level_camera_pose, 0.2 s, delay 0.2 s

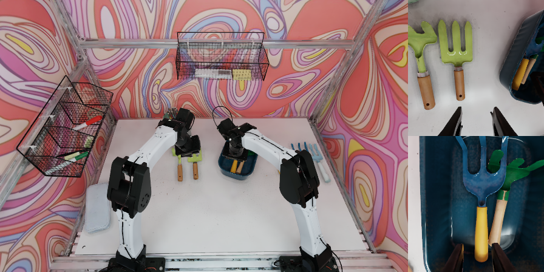R 139 814 550, 7 96 27, 96 1 -28, 33. L -42 759 534, 32 92 22, 94 -34 4, 36. Camera 899, 0 77 64, 100 0 0
R535703387507596527596501472033 L490690384532592522594466504036

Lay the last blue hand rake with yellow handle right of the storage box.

R537715392512597523596494474034 L490690384532592523594466504036
